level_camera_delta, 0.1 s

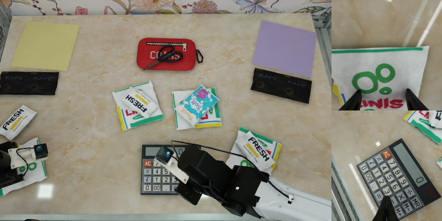R 24 773 180, -49 81 30, 52 -1 86, 0. L -421 838 214, 4 100 9, 34 7 -94, 60. Camera 864, -1 91 42, 100 1 0

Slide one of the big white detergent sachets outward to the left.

R479498520499502499500 L472510474490505503501
